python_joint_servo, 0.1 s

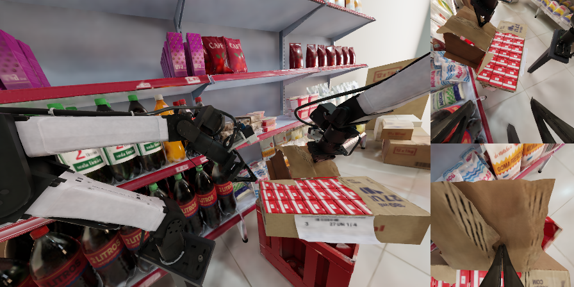R joints 23 102 68 -26 5 11, 408 -142 499, 51 13 -85, 19 -98 -4, 0. L joints -32 51 41 -38 23 24, 184 106 581, 31 -66 -69, -90 -43 1, 91. Camera -152 44 789, 87 39 -30, 35 -92 -18
right.servo_j([0.401, 1.778, 1.194, -0.447, 0.087, 0.196])
right.gripper.move(0.000)
left.servo_j([-0.563, 0.896, 0.709, -0.661, 0.408, 0.411])
left.gripper.move(0.091)

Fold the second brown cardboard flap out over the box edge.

right.servo_j([0.403, 1.714, 1.229, -0.604, 0.067, 0.201])
left.gripper.move(0.092)
